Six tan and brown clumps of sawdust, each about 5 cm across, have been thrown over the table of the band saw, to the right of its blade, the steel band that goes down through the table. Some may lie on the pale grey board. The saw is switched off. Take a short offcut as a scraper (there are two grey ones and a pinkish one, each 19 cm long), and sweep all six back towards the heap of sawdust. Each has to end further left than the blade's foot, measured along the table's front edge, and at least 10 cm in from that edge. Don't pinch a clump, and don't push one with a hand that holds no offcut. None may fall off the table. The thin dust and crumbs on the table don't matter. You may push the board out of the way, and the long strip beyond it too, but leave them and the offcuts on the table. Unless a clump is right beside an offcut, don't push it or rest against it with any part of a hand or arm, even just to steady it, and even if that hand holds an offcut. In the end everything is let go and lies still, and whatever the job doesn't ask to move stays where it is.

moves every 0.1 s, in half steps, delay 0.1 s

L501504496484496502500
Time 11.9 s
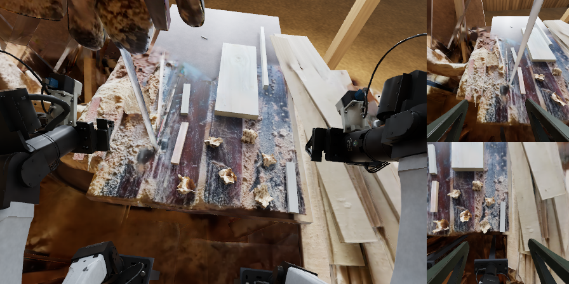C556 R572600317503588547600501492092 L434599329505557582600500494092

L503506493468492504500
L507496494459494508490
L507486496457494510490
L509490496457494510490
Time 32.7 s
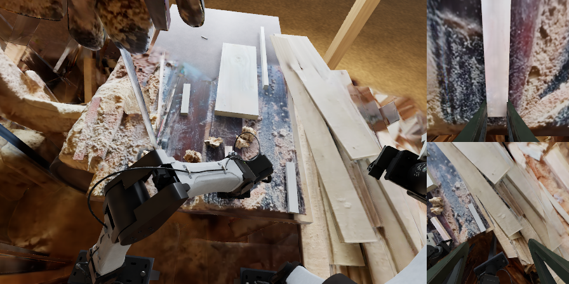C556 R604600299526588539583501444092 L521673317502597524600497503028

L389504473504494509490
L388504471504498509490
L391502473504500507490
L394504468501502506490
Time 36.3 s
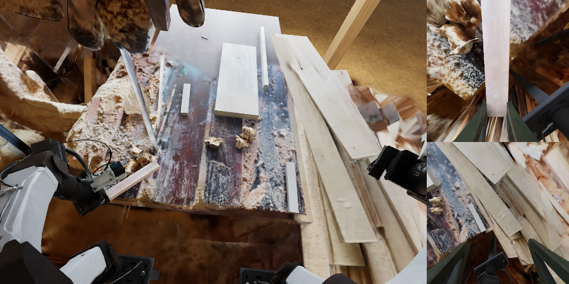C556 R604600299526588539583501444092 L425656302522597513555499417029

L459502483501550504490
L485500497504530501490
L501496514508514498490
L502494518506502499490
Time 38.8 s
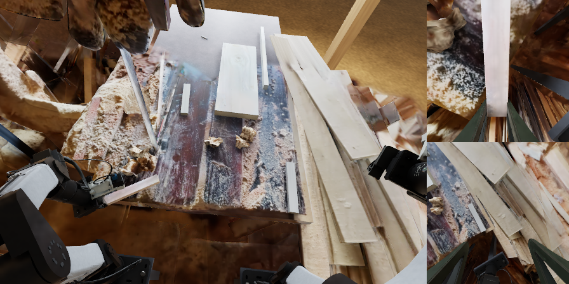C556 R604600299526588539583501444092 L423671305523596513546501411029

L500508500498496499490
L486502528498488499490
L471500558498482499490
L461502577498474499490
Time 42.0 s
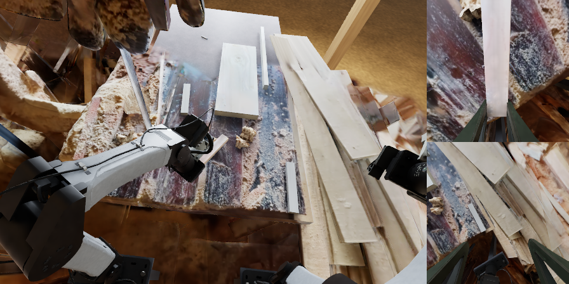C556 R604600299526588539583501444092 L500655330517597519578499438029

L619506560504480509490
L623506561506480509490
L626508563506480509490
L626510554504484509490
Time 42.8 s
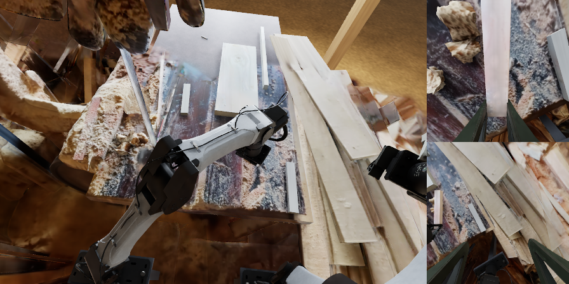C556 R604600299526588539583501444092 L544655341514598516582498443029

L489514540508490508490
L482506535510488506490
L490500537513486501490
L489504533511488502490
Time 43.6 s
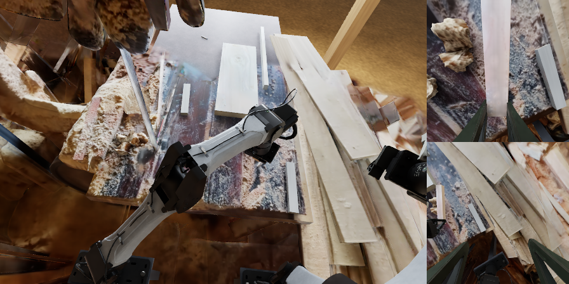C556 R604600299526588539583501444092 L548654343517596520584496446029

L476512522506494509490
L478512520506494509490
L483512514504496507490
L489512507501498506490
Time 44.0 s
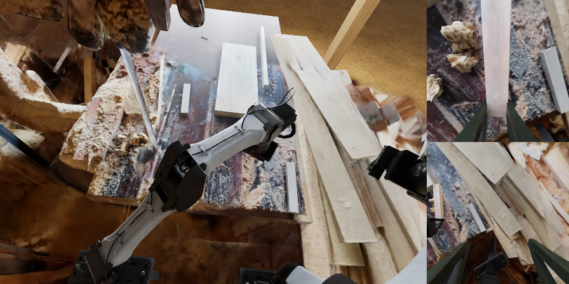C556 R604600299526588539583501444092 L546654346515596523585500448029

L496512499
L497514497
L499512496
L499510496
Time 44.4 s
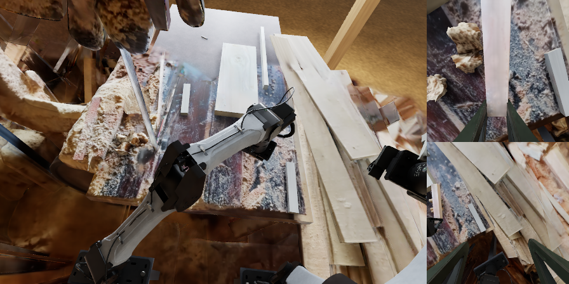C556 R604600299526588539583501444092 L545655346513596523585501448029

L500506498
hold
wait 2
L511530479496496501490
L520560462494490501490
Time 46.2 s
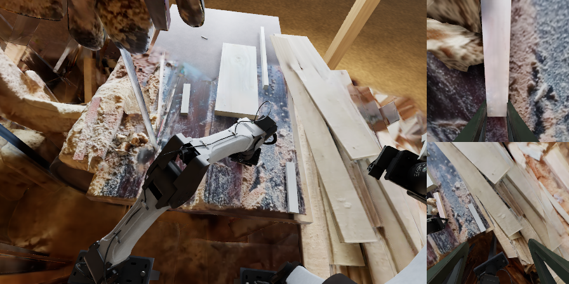C556 R604600299526588539583501444092 L533673351507597523597499476029

L419498515499434504490
L500500500500500500490
L500500500500500500490
L508500498500512500490
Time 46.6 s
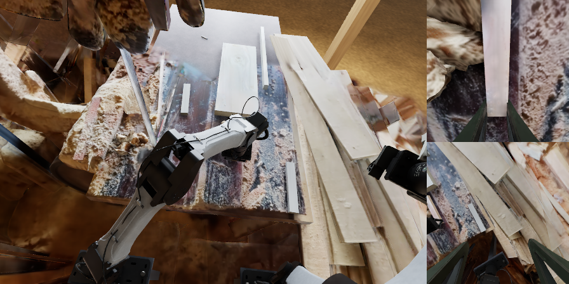C556 R604600299526588539583501444092 L530673352504597524599500484029

L508500498500506500490
L509500496
L510500498
L510500498
L510500498
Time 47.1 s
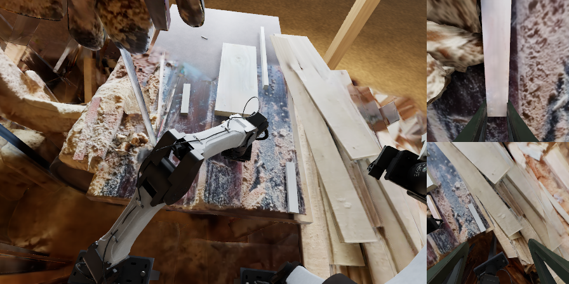C556 R604600299526588539583501444092 L530673352504597524599500483029

L508500498
L506500501
L506500501
L506500499
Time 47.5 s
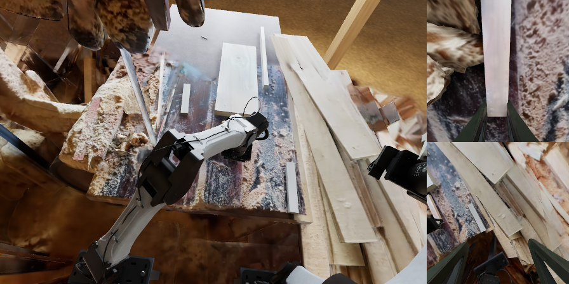C556 R604600299526588539583501444092 L530673352504597524598500482029

L504500499
hold
hold
hold
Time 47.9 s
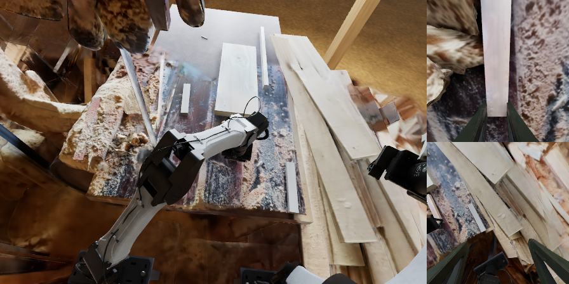C556 R604600299526588539583501444092 L530673353504597524598500482029

hold
L495496503500476500490
L487492507500452500490
L481492509501434498490
L476492510506426499490
L466492512506422499490
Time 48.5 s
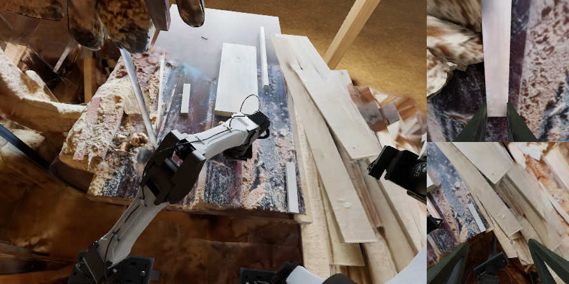C556 R604600299526588539583501444092 L529673352499598522600500504029

L459492516508420498490
L446492507506420501490
L437492494505420503490
L433492493505420503490
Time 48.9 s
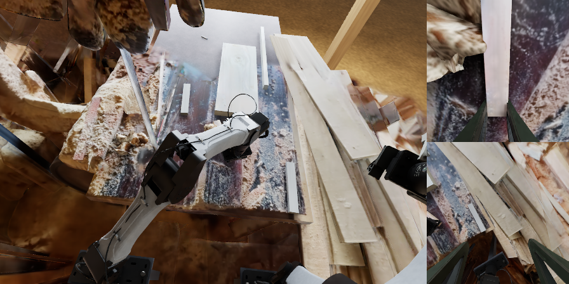C556 R604600299526588539583501444092 L525673351492597521591499542029

L426492491506420501490
L412494478504424501490
L399494466505428503490
L500500500500500500490
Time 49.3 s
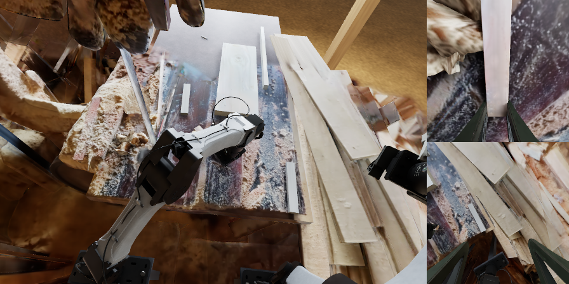C556 R604600299526588539583501444092 L518673348486598517576499565029

L500500500500500500490
L511498512502508500490
L497498503
L497498503
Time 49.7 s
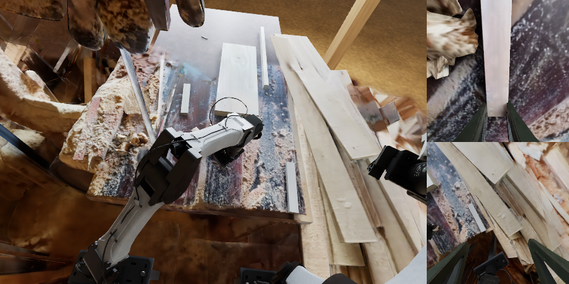C556 R604600299526588539583501444092 L518673348486598517577499564028

L497498503
L497498503
L497498503
L497498503
L497498503
L500484502501504504490
L506468501502508508490
L525460492499510502490
L543456484497514497490
L546464479497514497490
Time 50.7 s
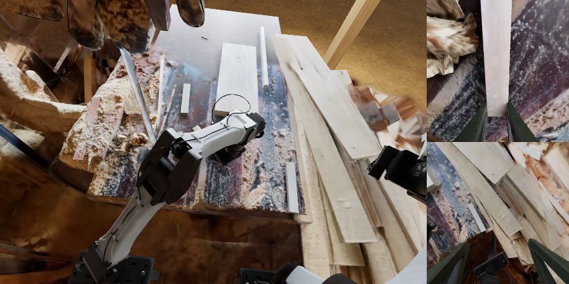C556 R604600299526588539583501444092 L522668347486598516580502560029

L542474476495514497490
L511484495500502500490
L485488514505490503490
L480486521509488502490
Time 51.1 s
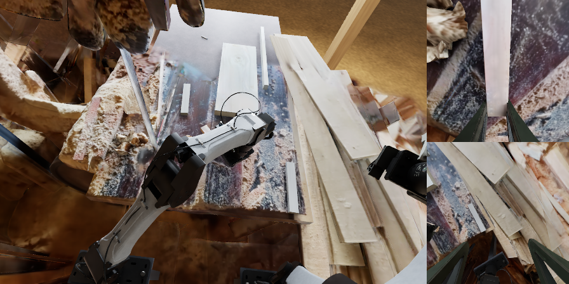C556 R604600299526588539583501444092 L525666344487598515582502557029

L481484525508488500490
L482484521509490502490
L483484516507492503490
L487484513507494503490
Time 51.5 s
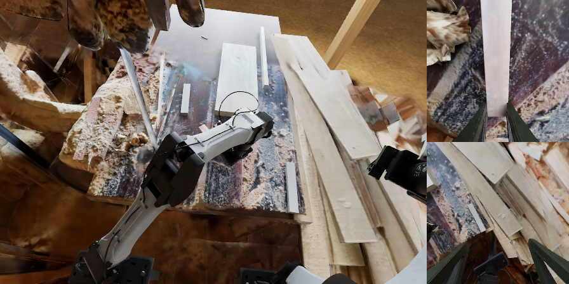C556 R604600299526588539583501444092 L524666346486598516581502559029

L489484513506494501490
L489486513506494501490
L488484511506494501490
L490486511504494501490
L494486508
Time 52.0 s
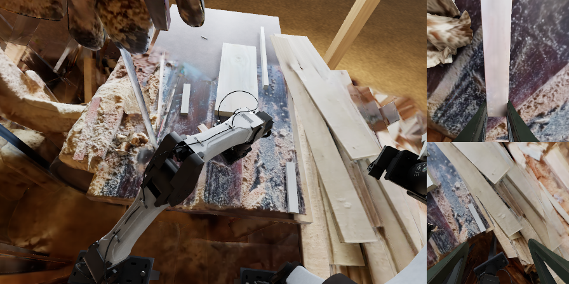C556 R604600299526588539583501444092 L523666347485597517580502560029

L499486504
L503488503
L502488501
L502488501
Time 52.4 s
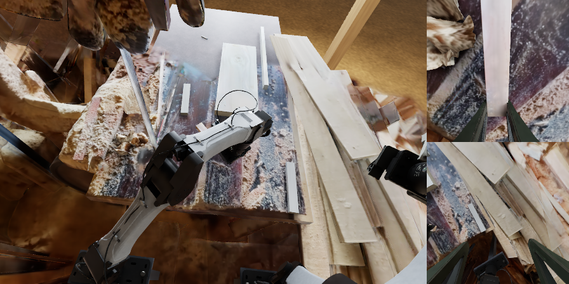C556 R604600299526588539583501444092 L522666347485597518579501562029

L502488501
L502488501
L502490501
L502492501
L502492500
L502494500
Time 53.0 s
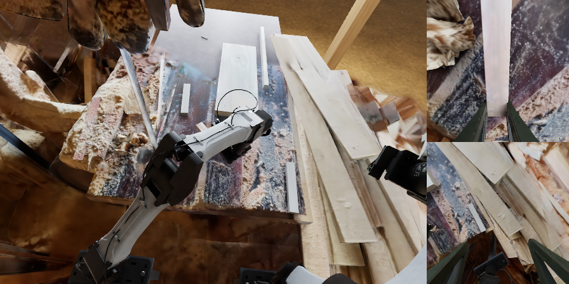C556 R604600299526588539583501444092 L522665348485597518579501562029

hold
hold
hold
hold
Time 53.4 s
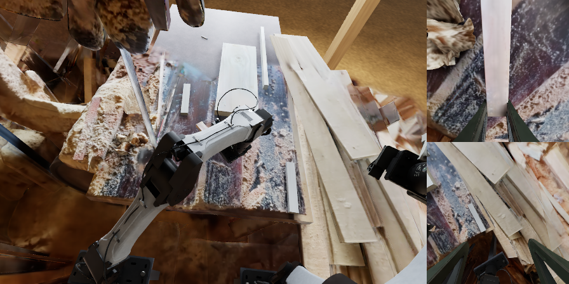C556 R604600299526588539583501444092 L523664348486597518579500562029

hold
L507532488499504502490
L515564478497506505490
L509574475496506507490
L502574473494506510490
L499550480496504507490
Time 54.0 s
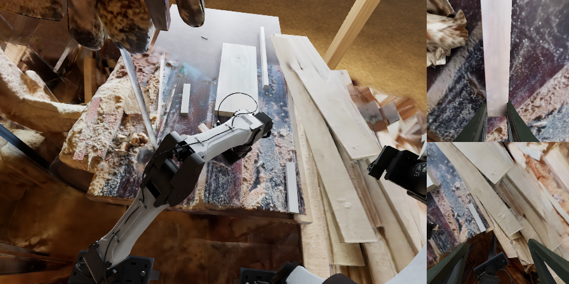C556 R604600299526588539583501444092 L524669347487597520580498560029

L498528484497502505490
L474522469497496505490
L451522450497492505490
L426516441497488505490
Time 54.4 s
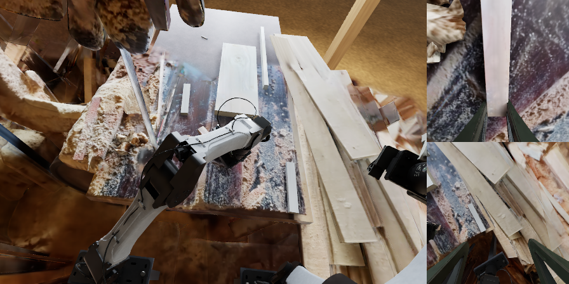C556 R604600299526588539583501444092 L521672344486597519579499561029

L418508448499484502490
L418508448499486502490
L417514446497488505490
L418520441495490505490
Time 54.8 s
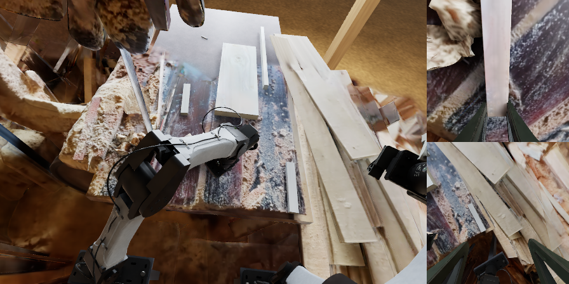C556 R604600299526588539583501444092 L508670334486597519575498566029

L420522439495492505490
L420520439495490505490
L418520441495490505490
L426522448497490505490
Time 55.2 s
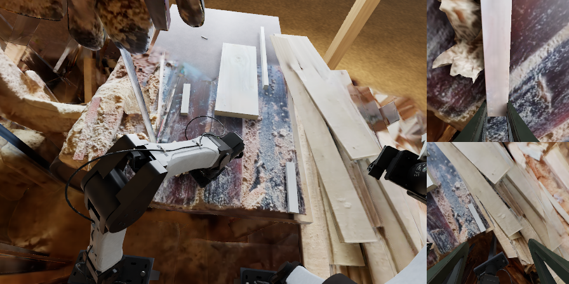C556 R604600299526588539583501444092 L496670326485597519572498569029

L433522452495490505490
L455524467495494505490
L473524480495496505490
L490514494497498503490
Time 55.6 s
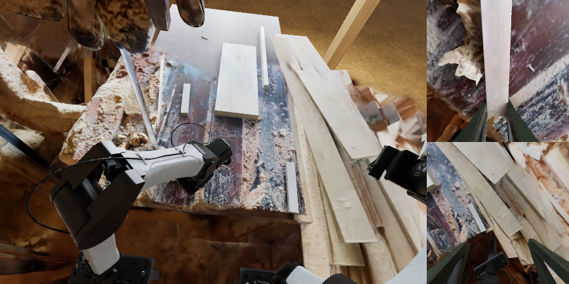C556 R604600299526588539583501444092 L491669323485597519571497570029

L498506499
L510474498497504503490
L522444499497512503490
L527422483500524500490
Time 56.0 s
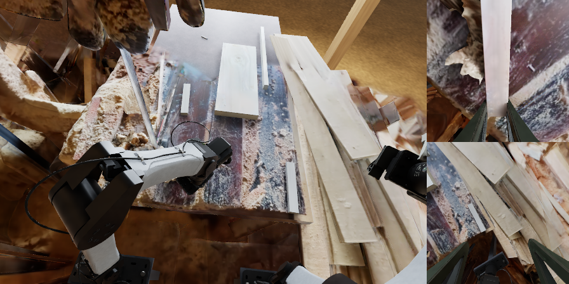C556 R604600299526588539583501444092 L491663322484597517572500570029

L524412463501534498490
L513454427498550500490
L509496407497558503490
L498526389494564510490
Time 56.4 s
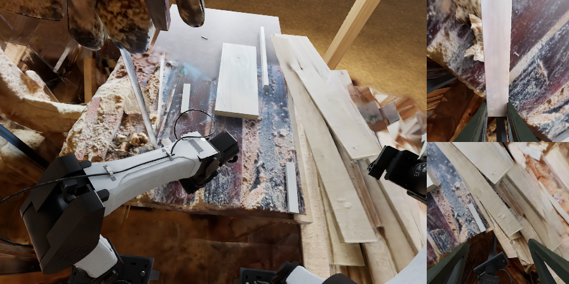C556 R604600299526588539583501444092 L494652314491597523584495554028

L495534386493564514490
L495524394493560514490
L493518401495556515490
L491518420497546515490
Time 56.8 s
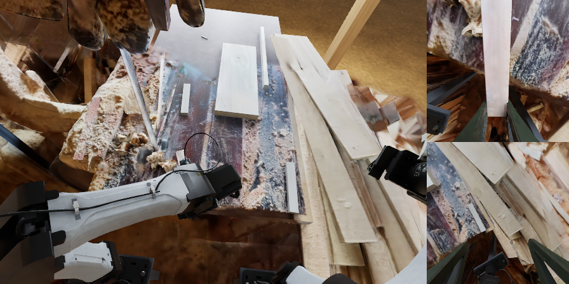C556 R604600299526588539583501444092 L495653297496597525597498525029

L489520435499536515490
L491522463496518511490
L494524483493508506490
L489526498495498505490
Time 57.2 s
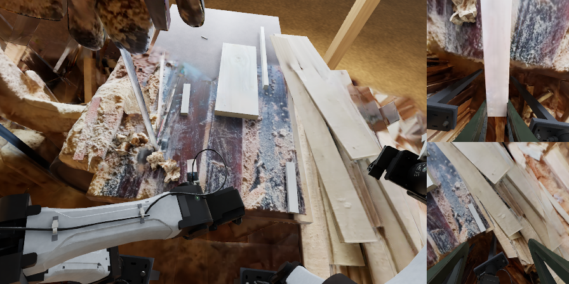C556 R604600299526588539583501444092 L496652290499597525599498512029

L484526502495496503490
L484526500495496503490
L485524495495498505490
L490524492494502508490
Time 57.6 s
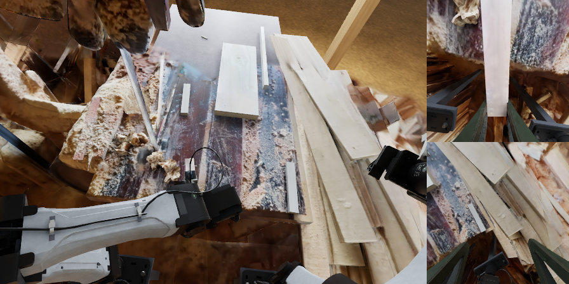C556 R604600299526588539583501444092 L495652291499597526599497514029

L490526492494502508490
L490524492494502508490
L490526492494502508490
L492522494496502507490
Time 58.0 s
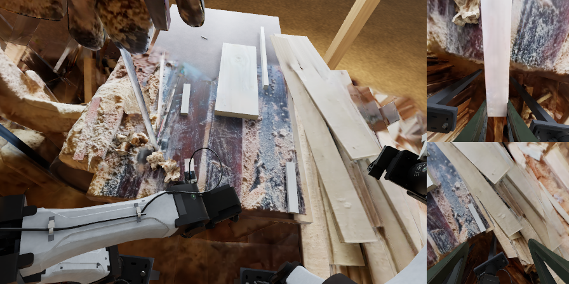C556 R604600299526588539583501444092 L494654290498597525599498514029

L497518495495500505490
L497512497
L500506498
L500504498
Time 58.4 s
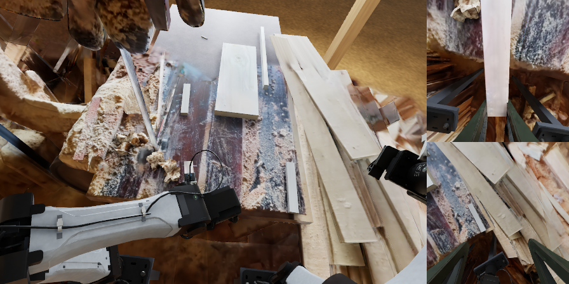C556 R604600299526588539583501444092 L494655290497597523599500514029

hold
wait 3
L498526519501510504490
L496554536499520506490
L490578529498516509490
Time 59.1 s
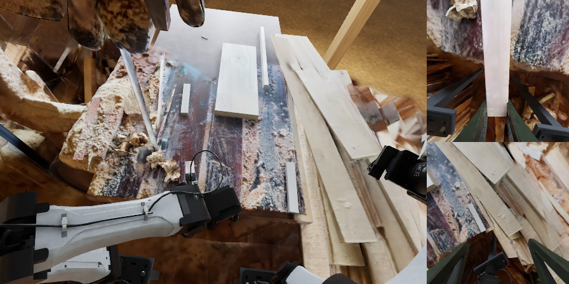C556 R604600299526588539583501444092 L495659293498597524599499512029

L486586511498510509490
L489568498497506507490
L491550496
L498518500500504500490
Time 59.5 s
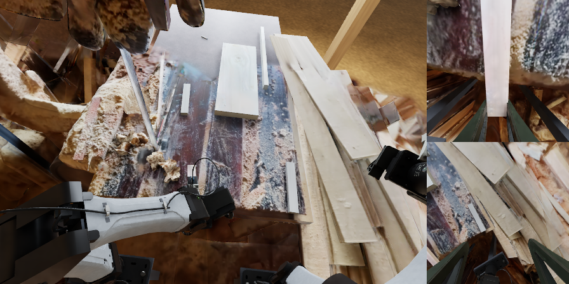C556 R604600299526588539583501444092 L493672294496597523600503508029

L502498501501506498490
L475494514501508498490
L445494528501512498490
L420494535500508500490
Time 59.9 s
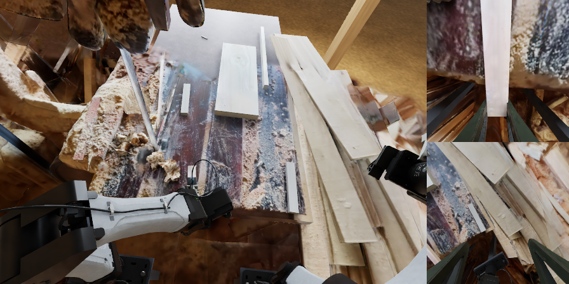C556 R604600299526588539583501444092 L488673297497597523600501507028

L416494534500508502490
L420494527500514500490
L419494521500520500490
L419494515500534500490
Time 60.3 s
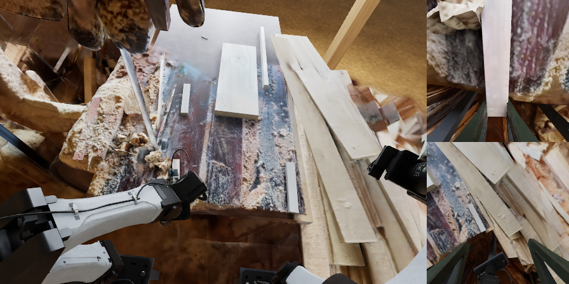C556 R604600299526588539583501444092 L475673302497597522600501508028

L420494511502544500490
L420496501500554500490
L419498497496560501490
L424496500498566500490
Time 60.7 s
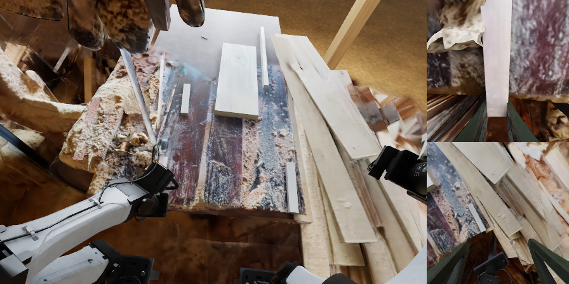C556 R604600299526588539583501444092 L457673303501598522600501491028

L429496505500570498490
L427488520504570499490
L429480538508570498490
L431480539508564498490
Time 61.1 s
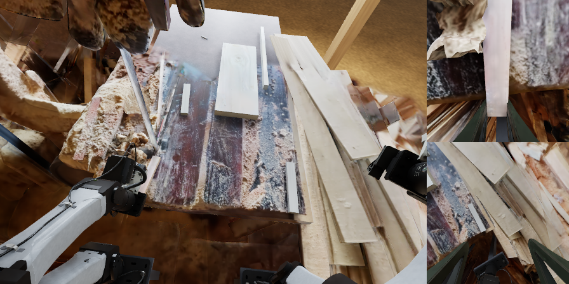C556 R604600299526588539583501444092 L441673306506598520595500469028

L436480540508560500490
L443482538510554500490
L447482537510550500490
L449484537508544498490
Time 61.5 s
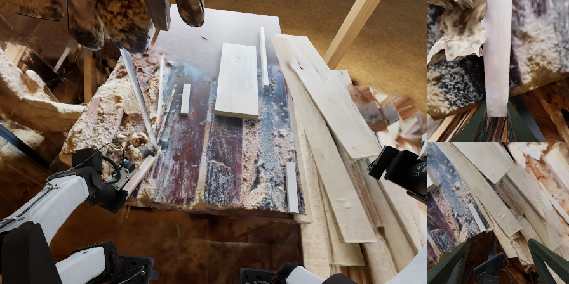C556 R604600299526588539583501444092 L430673309510598518587500451029

L449484535508538498490
L468484528508524498490
L485484522508514498490
L501480522508506498490
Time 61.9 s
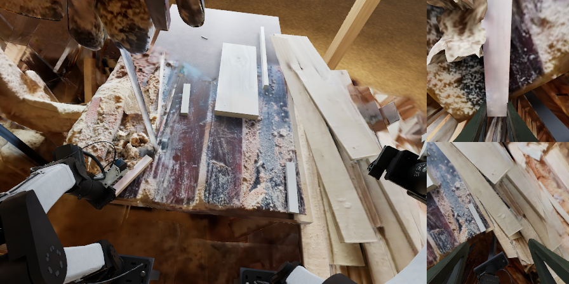C556 R604600299526588539583501444092 L425673311512598517582500442029

L506476527510500498490
L509450522509498502490
L510424518507498504490
L507392519513504509490
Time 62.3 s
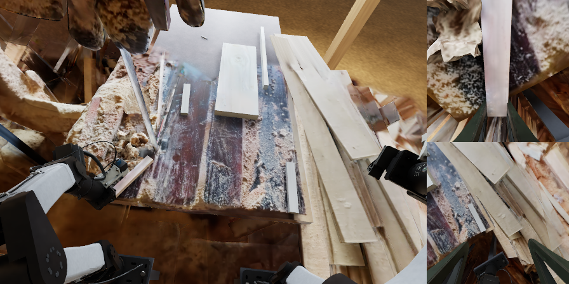C556 R604600299526588539583501444092 L427668309512598514581498442029

L497378523517510510490
L497420495512514507490
L496466468505516505490
L502480481504512501490
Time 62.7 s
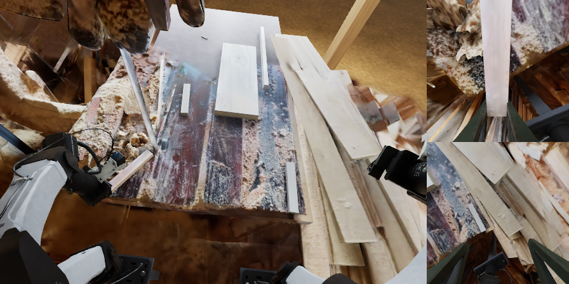C556 R604600299526588539583501444092 L427657308510598516579502439029

L503480505507508496490
L505484511509506494490
L506488507510504491490
L508488506508504492490
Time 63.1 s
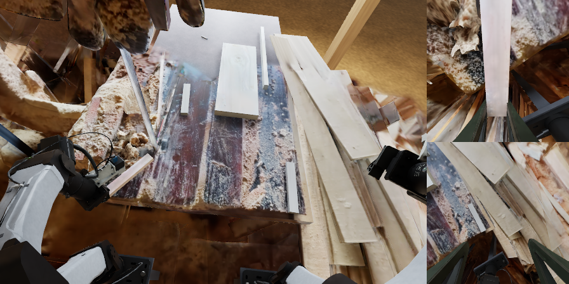C556 R604600299526588539583501444092 L426657306511598516577501437029

L510488508509504494490
L510488508507504494490
L510488506507502494490
L510488506507502494490
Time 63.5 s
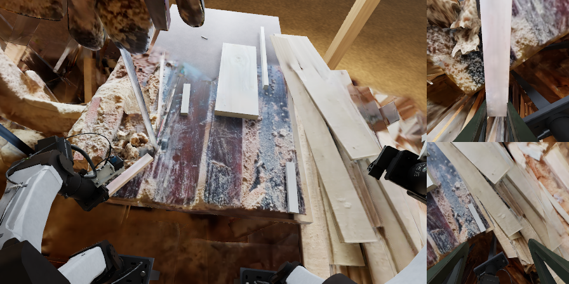C556 R604600299526588539583501444092 L427657306512598517577501436029

L510488506507502494490
L508490506505502497490
L503492505
L501494506
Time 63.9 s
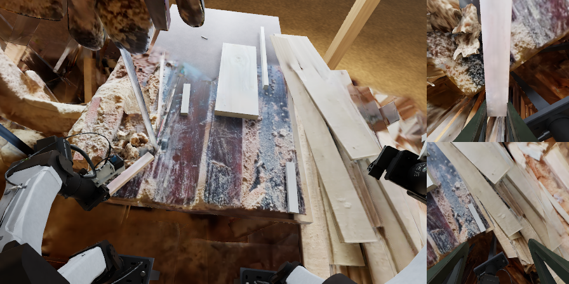C556 R604600299526588539583501444092 L427656306514597519577501436029

L501494504
L499494504
L499494504
L499496504
